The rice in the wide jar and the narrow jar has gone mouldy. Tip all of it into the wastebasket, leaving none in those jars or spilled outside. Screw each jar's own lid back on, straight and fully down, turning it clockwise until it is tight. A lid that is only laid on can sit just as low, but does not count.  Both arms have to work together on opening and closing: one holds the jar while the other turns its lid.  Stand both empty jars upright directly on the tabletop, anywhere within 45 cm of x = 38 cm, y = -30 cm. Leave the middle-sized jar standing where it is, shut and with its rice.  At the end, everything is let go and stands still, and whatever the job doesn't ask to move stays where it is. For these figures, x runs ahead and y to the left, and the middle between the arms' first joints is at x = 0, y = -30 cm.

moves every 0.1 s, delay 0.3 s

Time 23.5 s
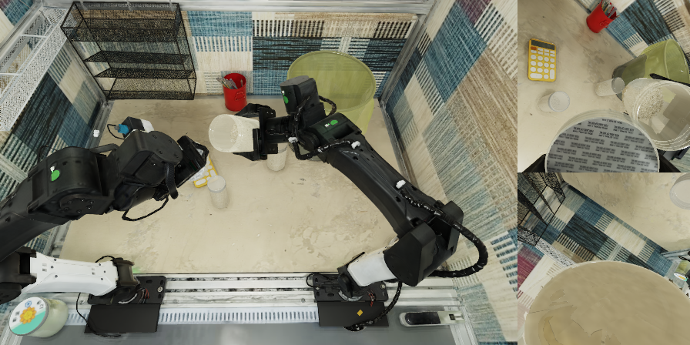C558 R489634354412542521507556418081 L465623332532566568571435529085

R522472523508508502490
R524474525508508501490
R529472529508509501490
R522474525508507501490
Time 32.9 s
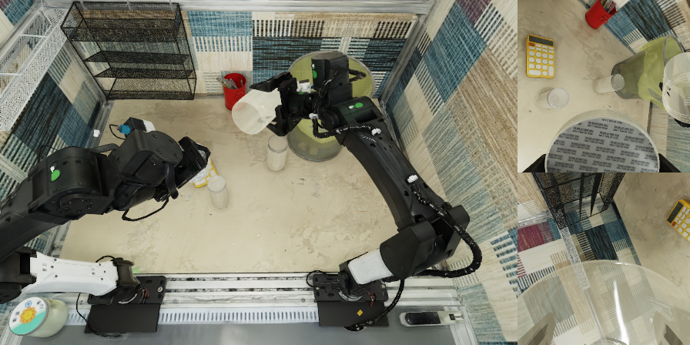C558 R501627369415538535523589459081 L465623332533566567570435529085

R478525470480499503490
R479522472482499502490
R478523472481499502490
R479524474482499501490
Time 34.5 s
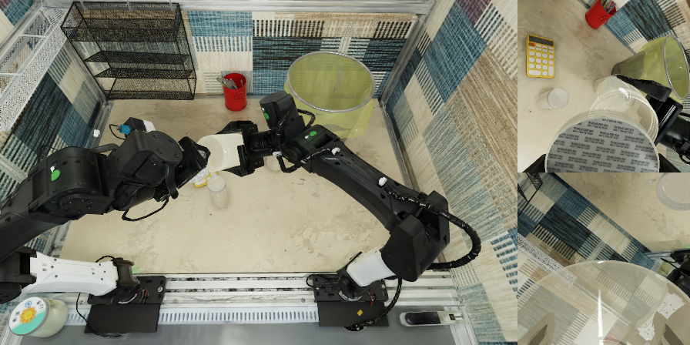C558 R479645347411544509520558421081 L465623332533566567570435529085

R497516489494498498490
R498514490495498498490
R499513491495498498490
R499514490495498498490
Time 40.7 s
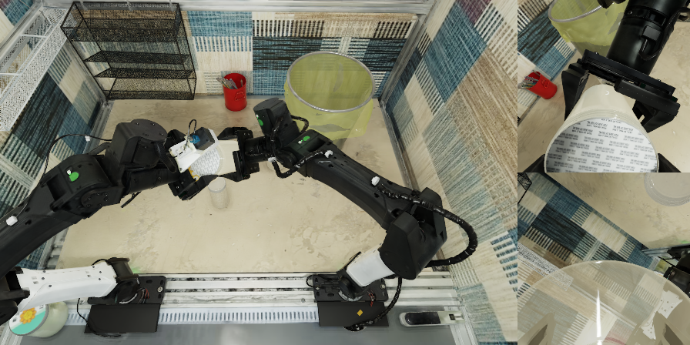C558 R477648345411544507521554418081 L474627340554560559554529421085

R501507495497498498490 L499502496501503503490
R502507496497499498490 L499502497501503503490
R501507495497498498514 L500501497501503502490
R501507495497498498514 L500501497501503502490
R501507496498499498512 L500501498501502502490
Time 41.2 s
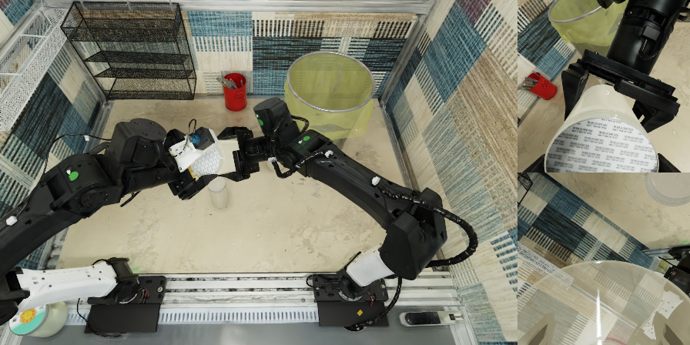C558 R477648345411544507520554418081 L474627340554560559554529421085

R496494510506503502500 L504493507499493492490
R494488517509504504500 L506490513498488488490
R494488518509504505500 L506489513497487486490
R507481516509504505500 L507489512497488486490
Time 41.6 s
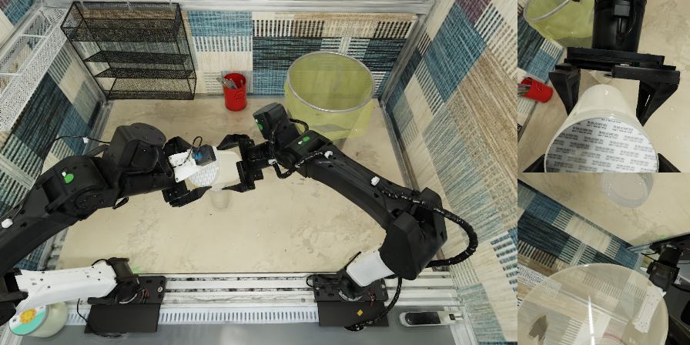C558 R479652339413550497527543414094 L473630335553566553537538415085

R520474513509503504500 L506491511496488487490
R524473509507502504500 L505493509496489489490
R530467501506501504500 L503497506495491491490
R532463495506500505500 L500499504495492493490
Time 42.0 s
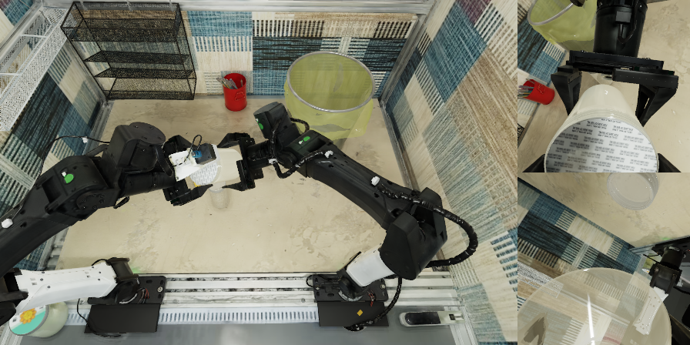C558 R481652342413550501525546415094 L474628337555563555540538417085

R529465493505499504500 L499500502496494495490
R531465496506502504500 L506513499491496500490
R533467499508504504500 L514526496486498504490
R535470501508506503500 L518534495483499507490
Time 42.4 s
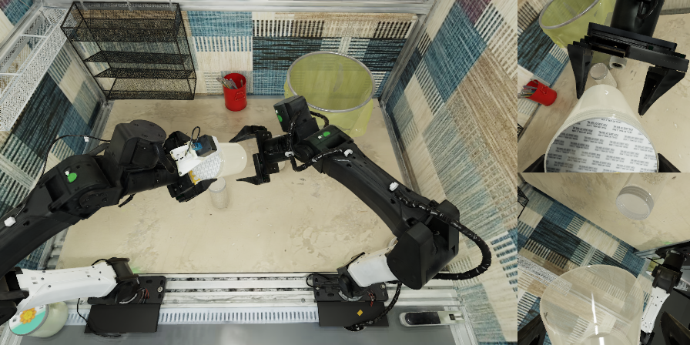C558 R492647343413550506521547414094 L475627338555560558548534419085

R538471504510509503500 L519534492482499508490
R538475506510510502500 L517529490483499507490
R540477509510512501500 L517525490483499507490
R526484506508508501500 L510517491487499505490
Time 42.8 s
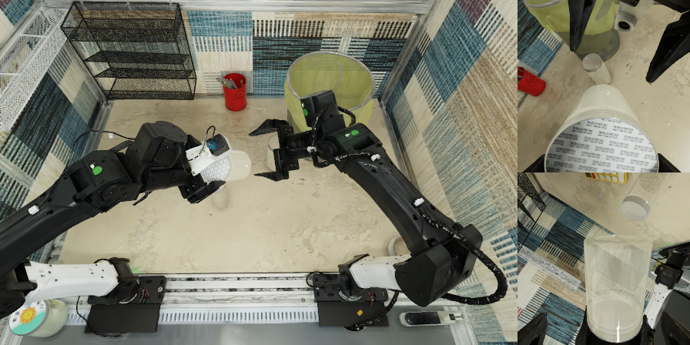C558 R503641344414549515514551415094 L480637340549571550549526416085

R526488508508508500500 L510519490486499506490
R531490512509509499500 L511522488485499507490
R540489517510513499500 L516527487483499508490
R528489511509509499500 L511522488486500507490
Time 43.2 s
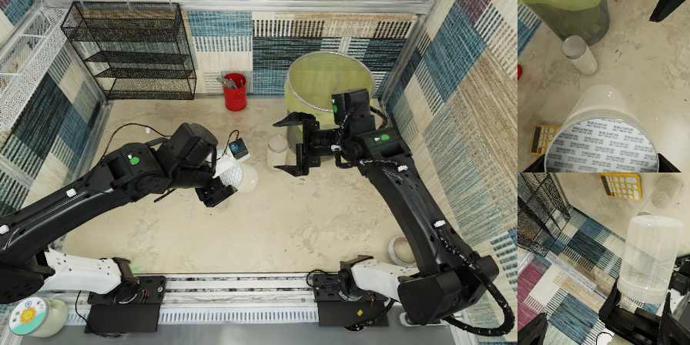C558 R514636346416548527505556417094 L485645340543580543550519415085

R526489510509508499500 L508524487485499508490
R530489512509509498500 L509523486485499508490
R540489518510513497500 L514527486483498510490
R528489512509509498500 L509523486486499508490
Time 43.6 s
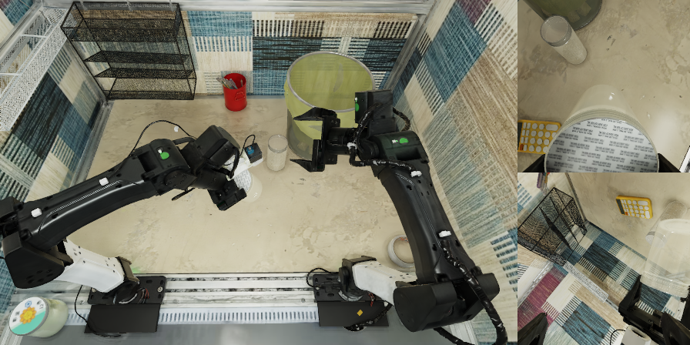C558 R524636351421548539496559419094 L490652340536586535551514415085

R512488505508503499500 L506528485484499510490
R502489501507500499500 L504529485484498511490
R500490501506500500500 L507530486483498511490
R500489501506500500500 L504531485484498511490
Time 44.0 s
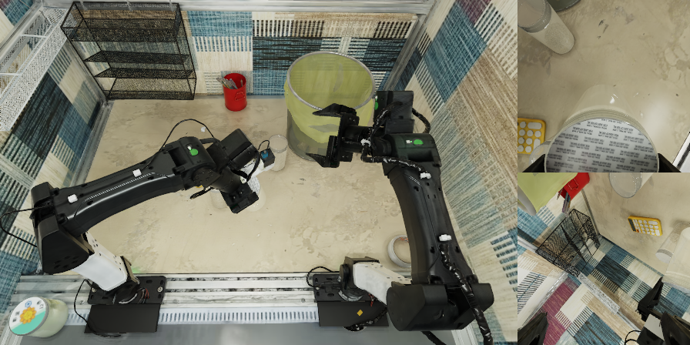C558 R534635355428548550488562423094 L496661340528592526553508416085

R500489501506500500500 L499526484486499510490
R500490502506500500500 L497520485488499508490
R500491503505500500500 L497515486490500506490
R500494503504500500500 L497510486491500505490
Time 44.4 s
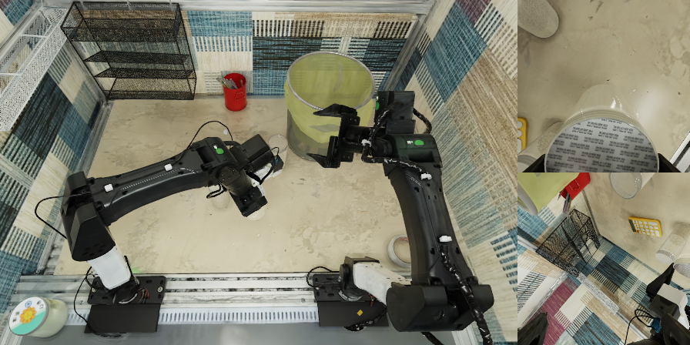C558 R534635355428548550488562423094 L499671340519596518555504417085

R500496503 L496509487492501504490
R500497502 L496509487493501504490
L495511487494501504490
L495513488494501504490
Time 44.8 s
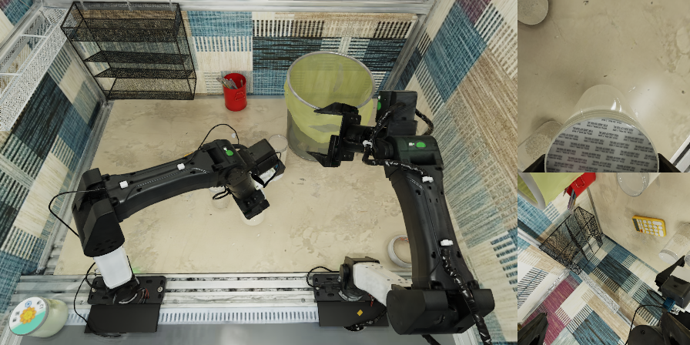C558 R534633355428546552488566425094 L500676340515598514557503418085

L494516487493502504490
L493516488493502505490
L493513488493502505490
L493511488494502505490
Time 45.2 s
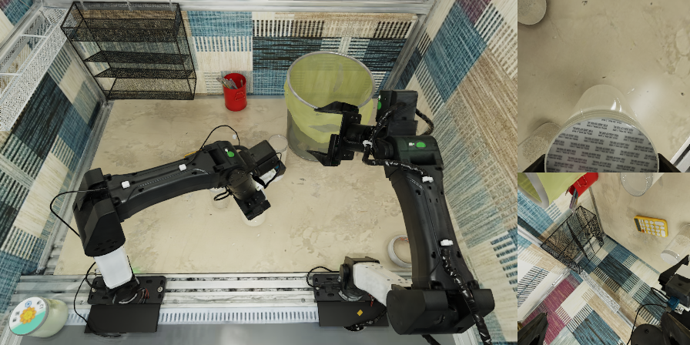C558 R534633355428546552488566426094 L500677340516598514557502418085

L493509488494502504490
L492509487494502504490
L492508487493502505490
L492507487493502505490
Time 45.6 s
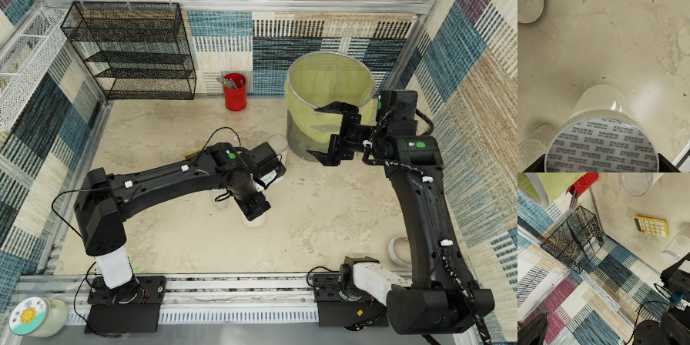C558 R534633355428546552488566426094 L501678340516598514557502418085

L493506489494502504490
L494504491496501503490
L496502494497501502490
L498501496
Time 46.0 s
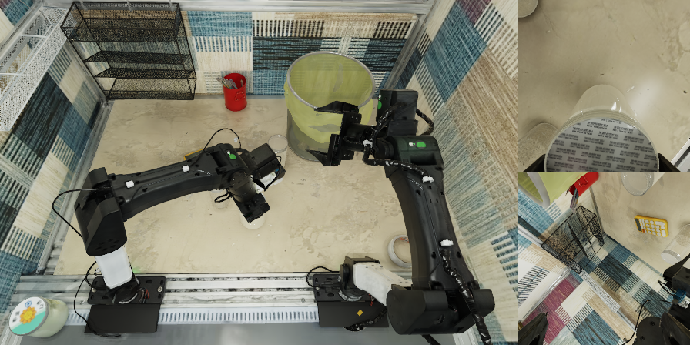C558 R534633355428546552488566426094 L500680338514598510557501418085

L498501498
hold
hold
hold
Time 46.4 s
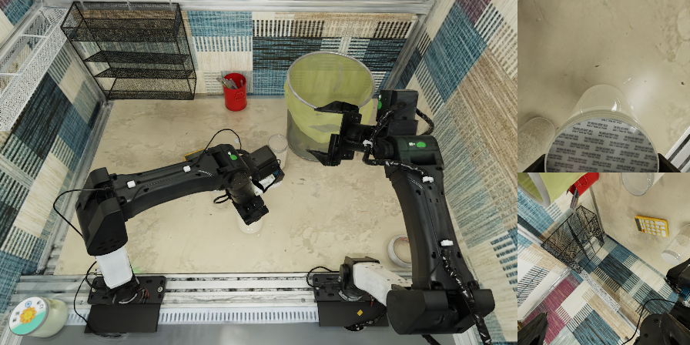C558 R534633355428546552488566426094 L499680337512599508556499417085

L500500501501500500514
L500500501501500500509
L500500501500500500508
hold
hold
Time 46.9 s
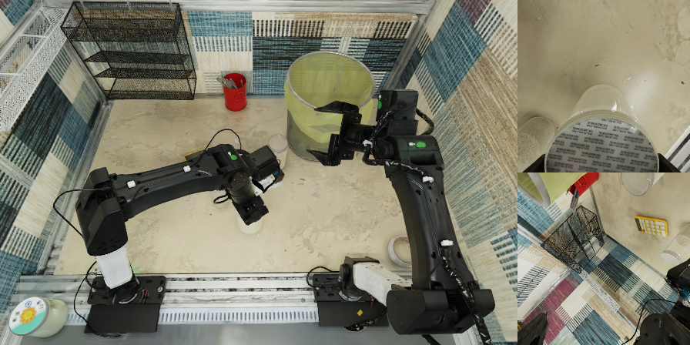C558 R534633355428546552488566426094 L499680337512599508556499417092

hold
L496485502500498500500
L492470504500496500500
L481458512501491499500
L470454517501487499500
L457464521501484500500
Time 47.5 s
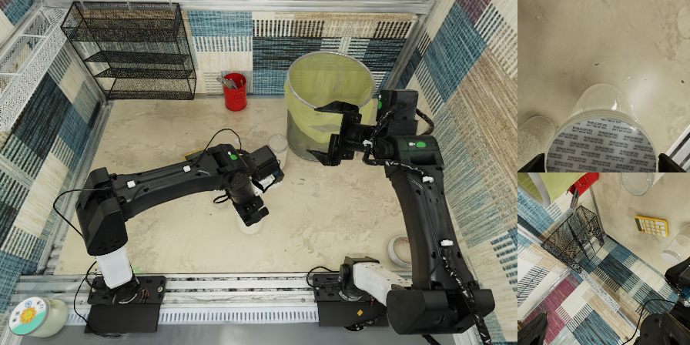C558 R534633355428546552488566426094 L498678336511599507556500417093

L452471521501484500500
L457476518501486499500
L470483511501490499500
L474490508501491499500
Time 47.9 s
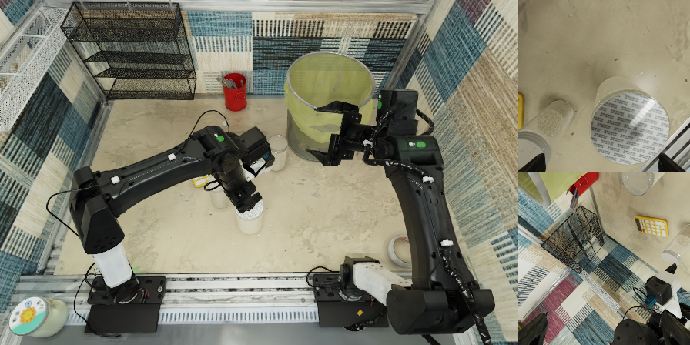C558 R534633355428546552488566426094 L489669343510599508566500425093

L477494506501492499500
L476494507501492499500
L479492509502493498500
L483491507503494498500
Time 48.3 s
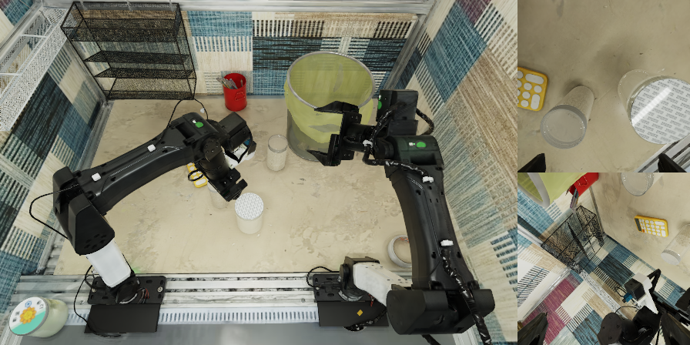C558 R534633355428546552488566426094 L480667347508599508572500431093

L486492505503496498500
L488492505503496498500
L488492506503496498500
L488492506503496498500
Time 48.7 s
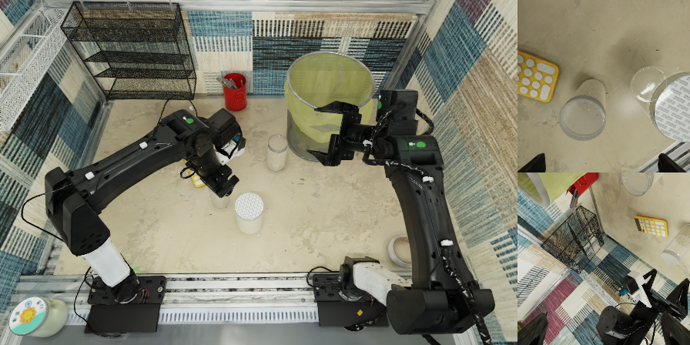C558 R534633355428546552488566426094 L475667349507599509576500435093

L489492505503496498500
L492491504503497497500
L494491503503498497500
L496491502503499497500
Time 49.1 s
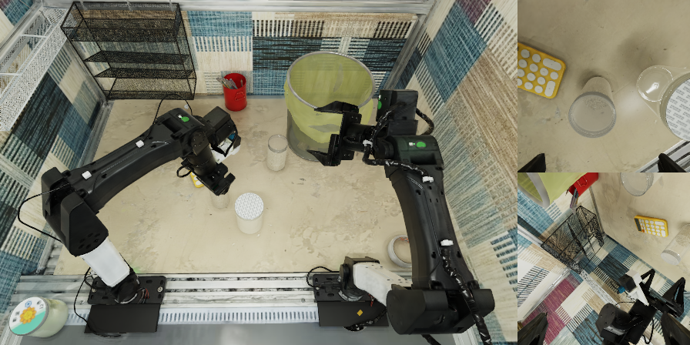C558 R534633355428546552488566426094 L472668350507599508578500438093

L497492502503499497500
L497492501503499497500
L497492501503499497500
L498492501503499498500
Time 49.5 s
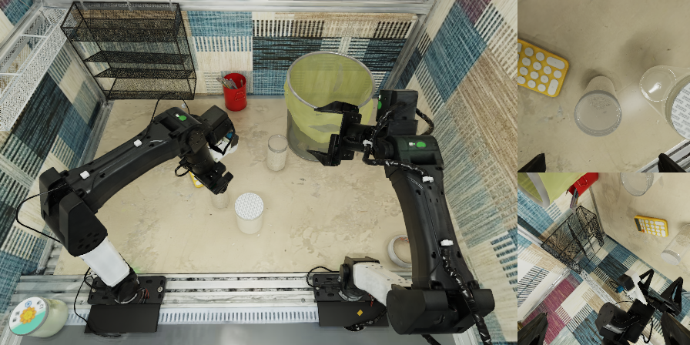C558 R534633355428546552488566426094 L472668351507599509579500438093

L499495502
hold
hold
hold
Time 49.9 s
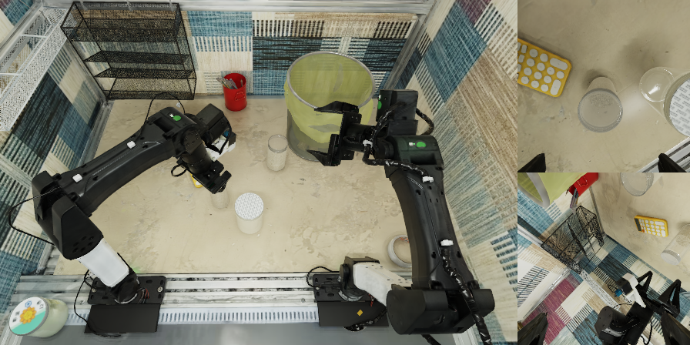C558 R534633355428546552488566426094 L471665351509599511579500439093

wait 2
L503512505500500501485
L505521508500500500485
L505524508499500500491
L505525508
